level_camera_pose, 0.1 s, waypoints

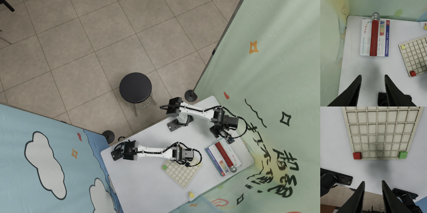R 89 1234 1, 0 100 1, -65 1 -76, 36. L 379 1160 112, 25 88 -41, -85 -1 -53, 50. Camera 1358, 0 97 25, 100 0 0
R522808250500600501435501424036 L595790278525588459415499447050

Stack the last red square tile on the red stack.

R521808250499600501436499423037 L595790278525588459415499448050
